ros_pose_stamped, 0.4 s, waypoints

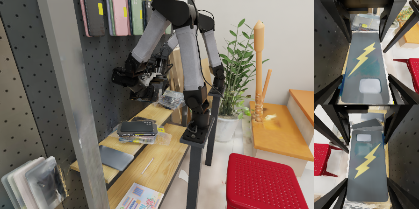R 297 12 152, -7 64 -76, 100 9 -1, 82. L 286 112 148, 5 -75 -65, -100 -8 2, 92. Camera -101 809 448, 40 -83 -39, -90 -43 -1
right_pose: {position: {x: 0.2971, y: 0.0118, z: 0.1517}, orientation: {x: -0.636, y: -0.691, z: -0.228, w: 0.257}}
right_gripper: {position: 0.0821}
left_pose: {position: {x: 0.2860, y: 0.1124, z: 0.1485}, orientation: {x: 0.672, y: -0.613, z: 0.301, w: 0.287}}
left_gripper: {position: 0.0916}

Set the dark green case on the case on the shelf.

right_pose: {position: {x: 0.2981, y: 0.0116, z: 0.1507}, orientation: {x: -0.639, y: -0.690, z: -0.226, w: 0.253}}
right_gripper: {position: 0.0710}
left_pose: {position: {x: 0.2863, y: 0.1132, z: 0.1481}, orientation: {x: 0.673, y: -0.613, z: 0.299, w: 0.287}}
left_gripper: {position: 0.0822}
